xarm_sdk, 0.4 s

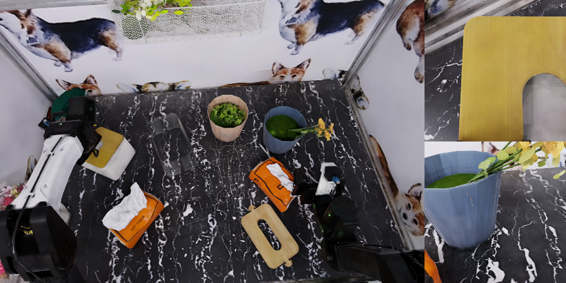R 344 -306 93, 97 -3 -25, -4 -100 -4, 93. L 465 397 121, 25 50 -83, 88 -47 -2, 42. Camera 79 5 843, 47 -2 -88, -8 -100 -2
right.set_servo_cartesian([344.1, -305.7, 93.4, -171.5, -75.5, -10.4])
right.set_gripper_position(850)
left.set_servo_cartesian([464.5, 396.6, 120.6, -178.7, -34.2, 61.2])
left.set_gripper_position(382)

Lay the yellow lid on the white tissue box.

right.set_servo_cartesian([344.1, -305.7, 93.6, -171.4, -75.5, -10.4])
left.set_servo_cartesian([461.5, 393.6, 109.5, -179.3, -34.6, 61.5])
left.set_gripper_position(0)
